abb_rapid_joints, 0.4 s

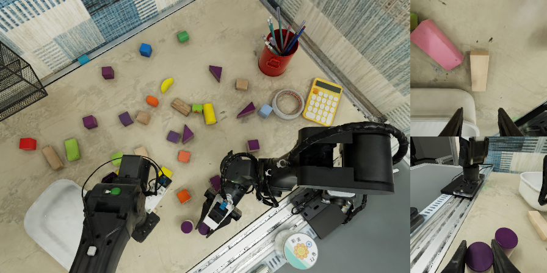R joints 49 107 20 63 -57 -20, 111 31 70, -29 93 -22, 96 29 -2, 30. L joints -38 100 70 -70 -7 34, 221 156 78, -7 21 -98, -95 -30 1, 39. Camera 151 1 762, 22 -15 -96, -57 -82 0
T_ROB_R: MoveAbsJ [48.8,106.6,20.3,62.6,-56.6,-20.1], vmax, fine, tool0;
T_ROB_R: g_MoveTo 30.0;
T_ROB_L: MoveAbsJ [-38.2,99.5,69.9,-70.2,-7.2,33.7], vmax, fine, tool0;
T_ROB_L: g_MoveTo 39.3;

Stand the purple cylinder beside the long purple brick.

T_ROB_R: MoveAbsJ [49.0,106.4,20.0,62.9,-56.9,-20.1], vmax, fine, tool0;
T_ROB_R: g_MoveTo 25.8;
